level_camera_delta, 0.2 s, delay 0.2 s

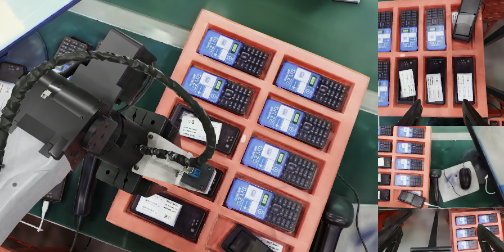R 209 493 -81, 18 88 44, 93 -1 -36, 93. L -30 635 100, 47 87 -15, -41 6 -91, 51. Camera 815, 0 97 24, 100 0 0

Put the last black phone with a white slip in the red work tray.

R500500500 L501502500499500500499
